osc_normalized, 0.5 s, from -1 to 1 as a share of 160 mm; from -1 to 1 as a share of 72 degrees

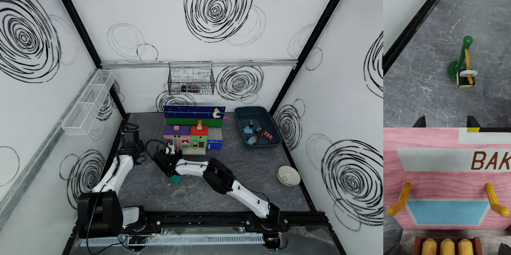R 402 172 35, 91 -4 -41, -4 -100 1, 86. L 348 370 156, 64 32 -70, 45 -89 0, 36. Camera -128 55 890, 64 0 -77, -1 -100 0

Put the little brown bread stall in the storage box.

[0.000, -0.002, -0.002, 0.000, 0.000, 0.000, -0.84, 0.000, 0.000, 0.000, 0.000, 0.000, 0.000, 0.18]
